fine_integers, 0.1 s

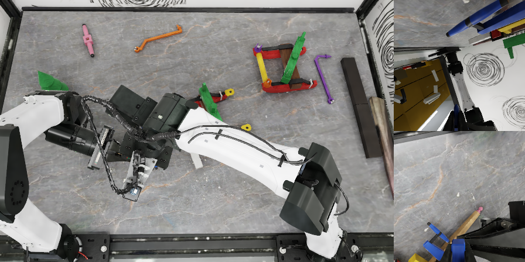R 189 124 152, -11 38 -92, 27 90 34, 11. L 204 141 125, -26 -91 -33, 88 -36 30, 4. Camera -7 5 853, 36 -2 -93, -1 -100 2
18909,12448,15209,-3710,-29029,-5532,1123,20421,14075,12476,18122,9536,-10082,360

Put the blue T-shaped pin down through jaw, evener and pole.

18998,12435,15440,-3752,-29037,-5488,360,20435,14082,12423,18124,9532,-10083,0
